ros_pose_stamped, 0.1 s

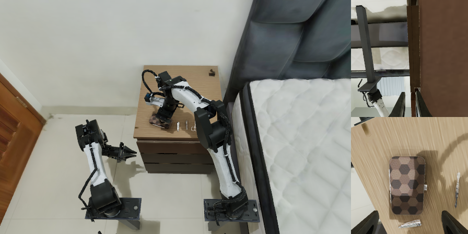R 405 43 546, 7 24 -97, 94 -34 -1, 84. L 323 226 272, 0 -96 -27, 100 -1 4, 15. Camera -157 -20 1374, 56 1 -83, 2 -100 0
right_pose: {position: {x: 0.4050, y: 0.0430, z: 0.5457}, orientation: {x: -0.812, y: -0.570, z: -0.099, w: 0.078}}
right_gripper: {position: 0.0837}
left_pose: {position: {x: 0.3231, y: 0.2257, z: 0.2717}, orientation: {x: 0.576, y: 0.553, z: -0.418, w: 0.434}}
left_gripper: {position: 0.0145}

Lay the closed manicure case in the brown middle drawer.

right_pose: {position: {x: 0.4049, y: 0.0430, z: 0.5457}, orientation: {x: -0.812, y: -0.570, z: -0.099, w: 0.078}}
right_gripper: {position: 0.0844}
left_pose: {position: {x: 0.3209, y: 0.2246, z: 0.2845}, orientation: {x: 0.559, y: 0.559, z: -0.440, w: 0.426}}
left_gripper: {position: 0.0141}
